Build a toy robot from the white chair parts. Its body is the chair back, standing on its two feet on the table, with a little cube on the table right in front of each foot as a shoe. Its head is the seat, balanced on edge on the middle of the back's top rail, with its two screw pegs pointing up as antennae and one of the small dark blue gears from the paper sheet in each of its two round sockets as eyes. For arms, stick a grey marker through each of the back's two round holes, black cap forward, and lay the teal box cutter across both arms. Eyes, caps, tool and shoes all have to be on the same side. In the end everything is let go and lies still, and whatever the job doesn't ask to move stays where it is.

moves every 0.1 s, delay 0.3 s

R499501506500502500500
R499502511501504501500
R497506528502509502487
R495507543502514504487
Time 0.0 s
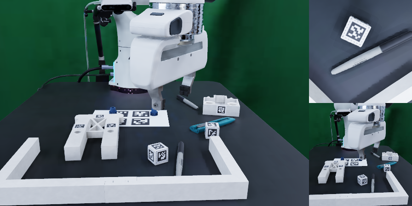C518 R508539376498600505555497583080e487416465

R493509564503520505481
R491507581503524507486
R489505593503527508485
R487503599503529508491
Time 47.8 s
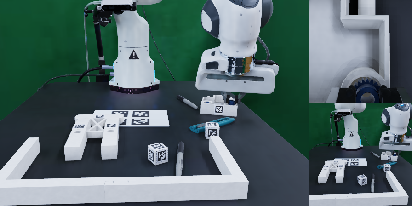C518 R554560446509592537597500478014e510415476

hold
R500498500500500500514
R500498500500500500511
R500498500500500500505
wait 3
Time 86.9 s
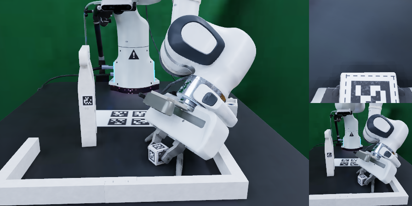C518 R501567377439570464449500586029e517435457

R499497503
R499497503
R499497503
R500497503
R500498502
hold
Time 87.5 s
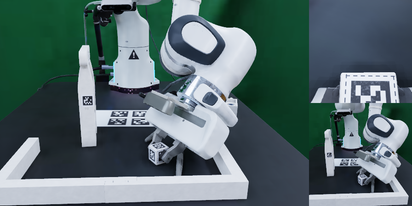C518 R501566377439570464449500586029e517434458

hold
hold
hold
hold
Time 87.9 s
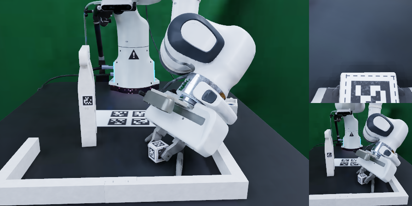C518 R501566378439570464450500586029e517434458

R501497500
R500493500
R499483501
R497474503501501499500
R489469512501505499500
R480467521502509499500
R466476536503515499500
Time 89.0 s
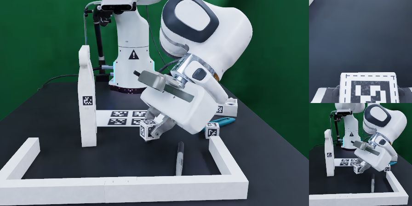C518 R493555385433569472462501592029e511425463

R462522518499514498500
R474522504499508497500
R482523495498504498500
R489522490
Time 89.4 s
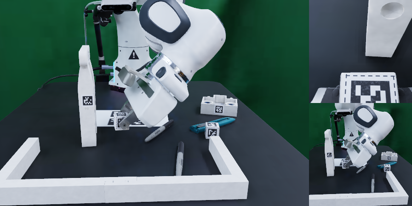C518 R479558397429569485480500598029e508422464

R492519489
R495516487
R496513487
R496511487
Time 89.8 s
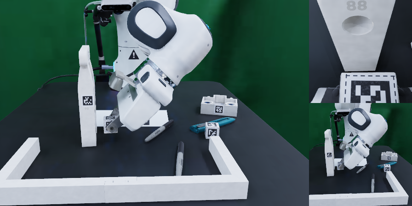C518 R475561399430570488485501599029e507424462

R496510487
R496510487
R496509489
R497507492
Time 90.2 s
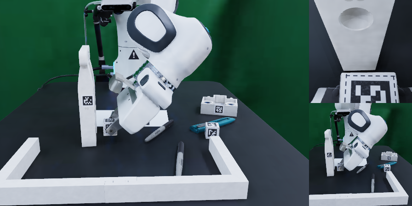C518 R475562399430570488485502599029e508425461

R498504496
R500501498
hold
R501497501
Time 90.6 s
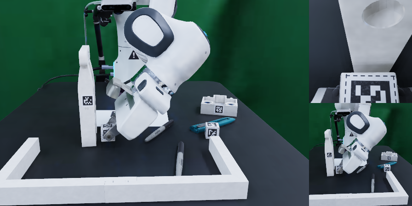C518 R474565396430570487484502599029e508427459

R501497502
R501497502
R501497502
R501497502
R501497502
R501497502
R501497502
R501497502
R501497502
R501497502
R501498502
R500499503
R500499502
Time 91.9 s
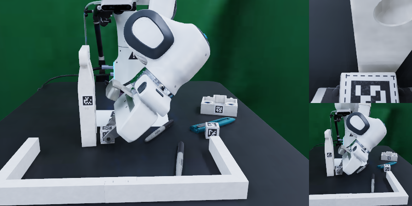C518 R474565395430570486483503599029e509428459

hold
hold
hold
hold
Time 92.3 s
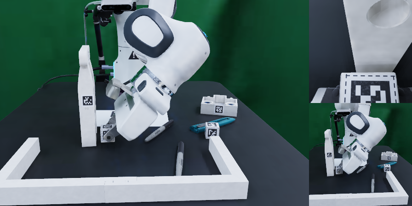C518 R474564396430570487484502599029e508427459

R500501500
hold
R499502501
R498503502501500500500
R497505503
R496506503502500500500
R496507502
R496507502
R496507501
R496507500
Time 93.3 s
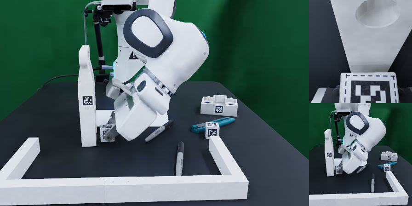C518 R473565397430570487484501599029e508427459

R496507499
R496507498
R496507498
R496506498
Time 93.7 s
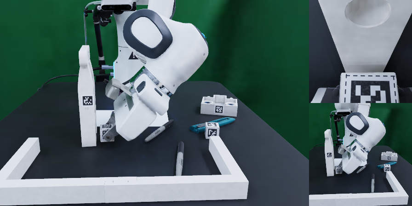C518 R473565398430570488484501599029e508427459

R497506498
R497506498
R498506498
R500505498
R501503497
R501501496
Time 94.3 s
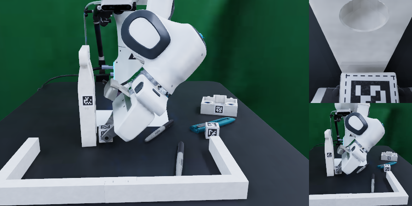C518 R472566398430571488484501599029e508427459

R501500497
R501499498
hold
hold
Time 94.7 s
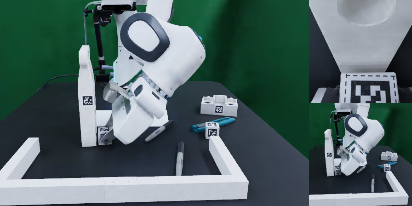C518 R472567397430571488484501599029e508428458

hold
hold
R500499501501500500514
R500499501501500500514
R500499501501500500508
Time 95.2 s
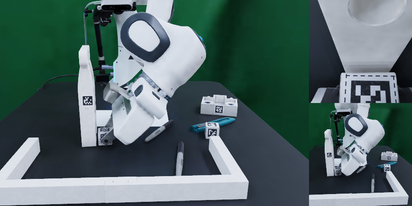C518 R472567397430571488483501599029e508429458

hold
hold
hold
R501498501
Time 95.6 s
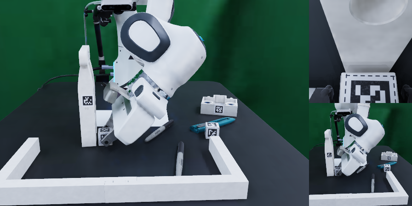C518 R472567397430571488483500598042e508428458

R503496501
R507492502
R512487503
R520478504
R526469506
R534464507500507499500
R539463510500513499500
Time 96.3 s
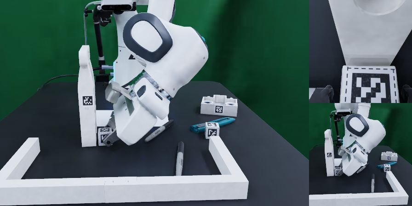C518 R475565397430570488482500598042e508427460

R543468511500523499508
R545474508500530499508
R546484504500538499510
R545492499500544499506
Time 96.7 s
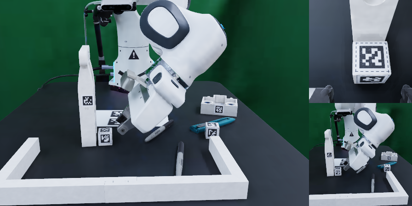C518 R484558398429570496494500600046e508424463

R545500496499549500506
R543508492499552501500
R543513490499553502500
R543516489500554502500
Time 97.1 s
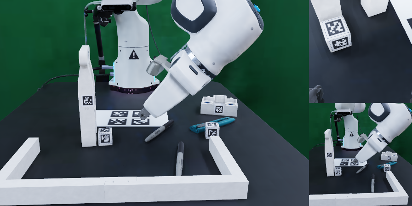C518 R499551401435571526535498593056e510424463

R545515489500554503500
R546513489500554503500
R547510489500552503500
R546508489500552502500
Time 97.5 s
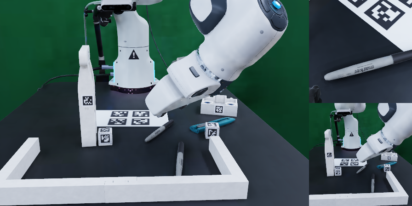C518 R512552400458571557579498561058e511432457

R541506491501546502500
R535505492501540502500
R526505494502529502500
R520505496502522503500
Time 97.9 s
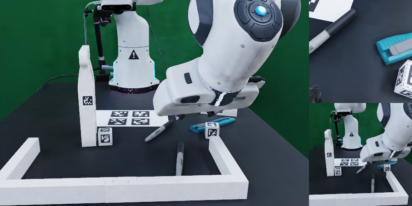C518 R525554398492571570599498513058e510438451

R513506497501514503500
R509506497501509502500
R507507497500506502500
R506507497500505502500
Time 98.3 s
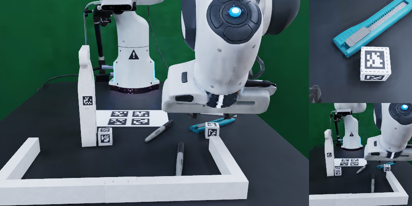C518 R530553397508570571599498490058e508438450

R505507497500505502500
R505507497500504501500
R504506497500503501500
R503505498
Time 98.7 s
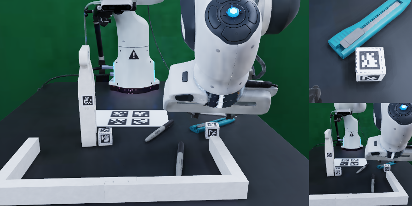C518 R531554397510570571599499487058e508439450

R502503498
hold
hold
R500498500
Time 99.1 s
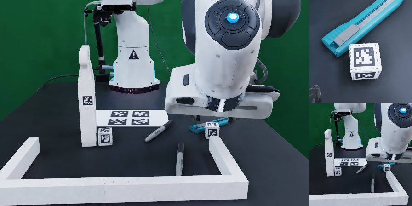C518 R532555397511570570599500485058e508440449

R499498501
R499498501
R499498501
R500498501
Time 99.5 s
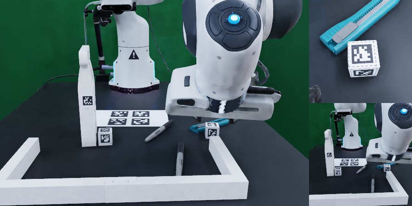C518 R532555397511570570599500485058e509440449

R500498501
R500498501
R500498501
R500498501
R500498501
R500498501
R499498501
R499498501
R499498501
R500500503
R500502505
R501507510500498500500
R501513516
R501519521499496500500
R501524525499495500500
R501524524498495500500
R500523523498495500500
R499518517498496500500
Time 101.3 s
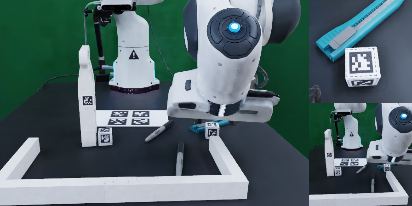C518 R533560402510569571599500486058e509440449

R498514513498496500500
R498510508498497500500
R498508505498497500500
R498506503498497500500
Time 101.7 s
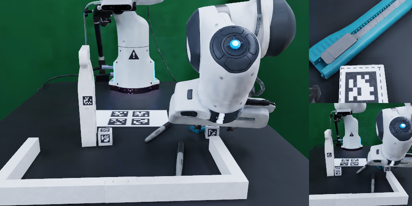C518 R534564406508569572599500488058e510440450

R498506502498497499500
R498505502498497499495
R498505502498498500495
R498505503499498500492
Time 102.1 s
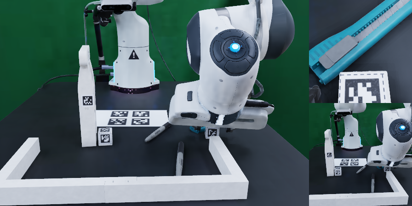C518 R534565407508570571599500489057e511440450

R498503502499498500492
R498501501499499500492
R498500499500500501492
R498499499500500501492
